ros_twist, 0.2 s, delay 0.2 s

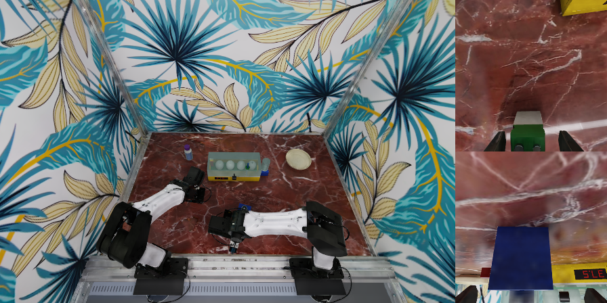R 178 -8 73, 57 -13 -81, 25 97 2, 89. L 290 195 47, 35 -5 -93, -13 -99 0, 45. Camera -106 55 889, 62 -1 -78, 0 -100 1

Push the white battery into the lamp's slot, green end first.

right_twist: {linear: {x: -0.017, y: 0.006, z: 0.025}, angular: {x: 0.02, y: 0.00, z: -0.01}}
right_gripper: {position: 0.090}
left_twist: {linear: {x: -0.002, y: 0.002, z: -0.001}, angular: {x: 0.00, y: 0.00, z: 0.00}}
left_gripper: {position: 0.044}
